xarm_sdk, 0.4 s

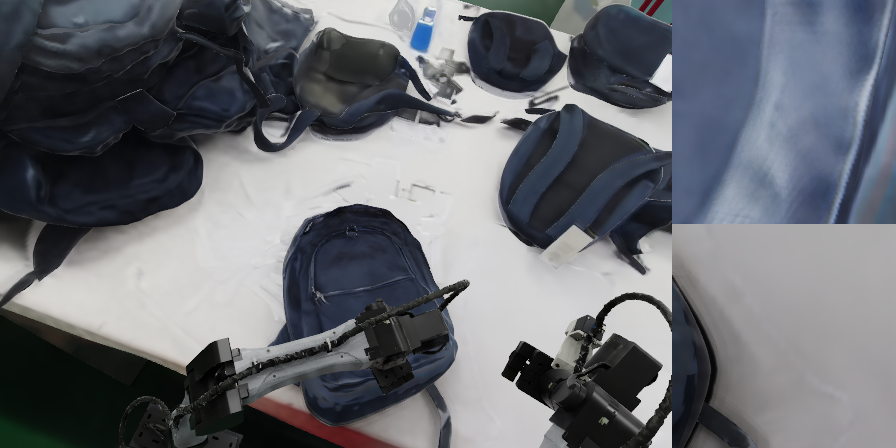R 257 -342 321, 48 -11 -87, -26 -97 -2, 93. L 239 -100 177, 15 -12 -98, -71 -70 -3, 80. Camera 2 1 1014, 51 7 -86, 28 -95 9
right.set_servo_cartesian([257.0, -341.5, 321.5, -178.8, -29.3, -15.4])
right.set_gripper_position(850)
left.set_servo_cartesian([239.1, -99.8, 177.3, -178.4, -11.1, -45.6])
left.set_gripper_position(730)

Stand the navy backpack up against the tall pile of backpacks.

right.set_servo_cartesian([257.1, -341.4, 321.5, -178.8, -29.3, -15.4])
left.set_servo_cartesian([240.8, -117.9, 166.5, -179.7, -11.1, -50.9])
left.set_gripper_position(721)
